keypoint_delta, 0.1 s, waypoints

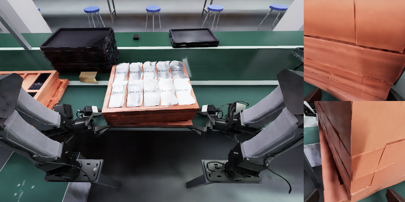R 193 534 300, -89 26 37, 37 -4 93, 90. L -223 531 302, 88 26 40, 40 5 -92, 83. Camera 561, -1 79 61, 100 1 0

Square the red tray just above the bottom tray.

R500500500497498495500499503 L500500500502500496498500504
